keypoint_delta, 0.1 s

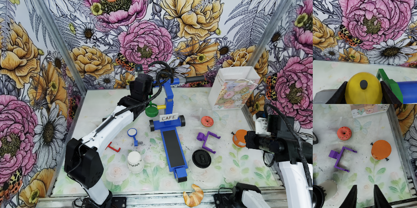R 407 622 325, 8 81 58, 99 1 -14, 26. L -76 537 591, -10 30 95, 99 -3 12, 51. Camera 860, 0 77 64, 100 0 0

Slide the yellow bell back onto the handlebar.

R500500500496500500504500499 L531498503500497497526499505
